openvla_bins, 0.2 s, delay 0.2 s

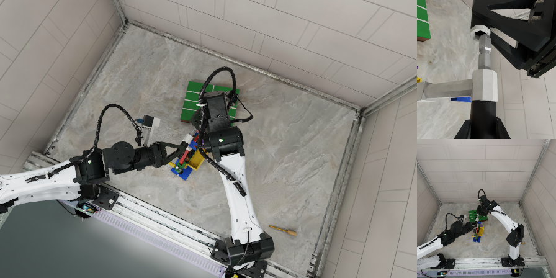R -22 -65 787, -29 -28 92, -69 -60 -40, 21. L -88 30 757, 88 -22 42, 43 1 -90, 21. Camera 1012, 0 -26 -97

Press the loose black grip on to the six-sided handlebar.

128 128 129 128 128 128 0 128 128 128 128 128 128 0
